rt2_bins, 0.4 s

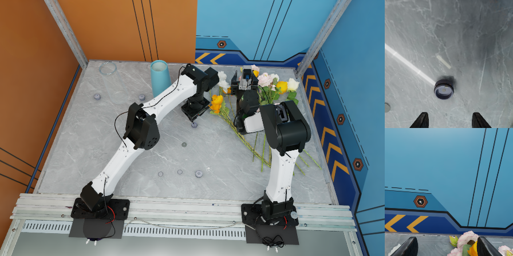R 529 -223 176, 99 -6 15, -8 -99 12, 59. L 376 -26 63, 2 -2 -100, 71 -70 3, 43. Camera -139 -12 837, 51 0 -86, 3 -100 2

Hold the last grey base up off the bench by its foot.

0 128 128 128 128 128 128 93 128 127 119 129 129 128 136
